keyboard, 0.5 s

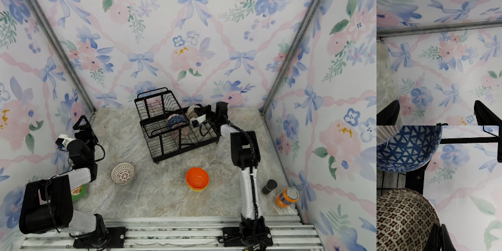R 59 763 753, -74 19 64, -14 -98 13, 5. L -458 647 535, -31 -9 95, 12 -99 -6, 93. Camera 895, 1 77 64, 100 -2 0

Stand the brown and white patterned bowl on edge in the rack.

R> d1 f12 s2 k5 l2 x5
